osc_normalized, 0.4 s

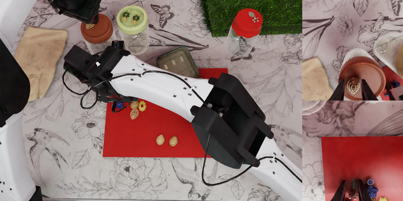R 321 124 19, 33 -1 -94, 0 -100 1, 21. L 476 202 130, 20 -11 -97, -43 -90 1, 27. Camera -1 4 720, 39 6 -92, 2 -100 -6

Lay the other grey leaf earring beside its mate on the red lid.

[0.029, 0.008, 0.192, 0.064, -0.056, -0.005, 0.66, 0.002, -0.003, -0.002, 0.000, 0.000, 0.000, 0.44]
